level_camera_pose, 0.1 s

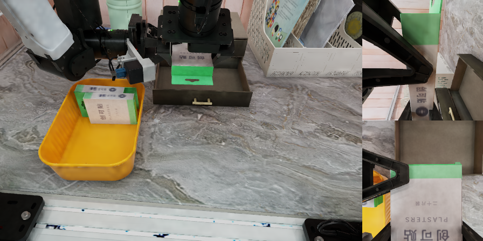R 26 233 407, -3 92 39, 100 2 1, 71. L 0 238 466, 100 1 2, -1 100 -2, 17. Camera 397, 2 69 73, 100 -3 0
R507558352497592539600502501071 L500560367600501502499600498017

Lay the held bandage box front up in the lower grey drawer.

R507558352497592539600502501067 L500560367600501502499600498014
